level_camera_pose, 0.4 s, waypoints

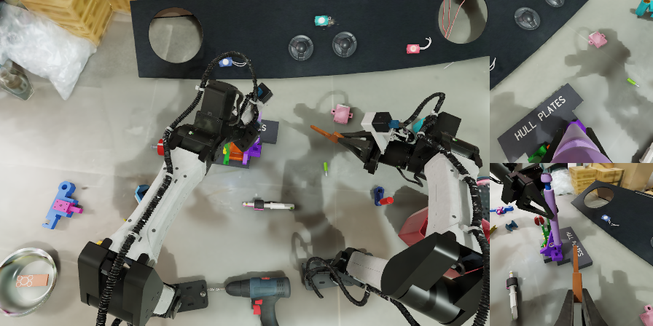R 233 601 255, -82 34 45, 49 2 87, 8. L 27 622 308, 55 68 48, 65 0 -76, 22. Camera 829, 0 95 31, 100 0 0
R558650314418534545549502587008 L507655327555568548565500424022

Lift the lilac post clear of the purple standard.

R558650314418534545549502587000 L508655326557567547563500423000
